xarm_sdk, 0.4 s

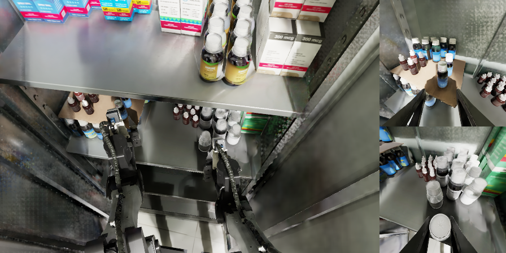R 331 -31 90, 85 24 -47, 27 -96 0, 35. L 362 280 180, 90 38 -21, 39 -92 0, 55. Camera -3 9 843, 50 7 -87, 14 -99 0
right.set_servo_cartesian([331.2, -30.7, 89.7, 179.7, -61.7, 16.1])
right.set_gripper_position(316)
left.set_servo_cartesian([362.1, 280.2, 180.5, -179.7, -77.9, 22.9])
left.set_gripper_position(503)

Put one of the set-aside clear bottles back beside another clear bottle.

right.set_servo_cartesian([346.7, -57.0, 123.7, 180.2, -62.1, 10.9])
right.set_gripper_position(249)
left.set_servo_cartesian([362.2, 280.2, 180.7, -179.7, -77.9, 22.9])
left.set_gripper_position(507)
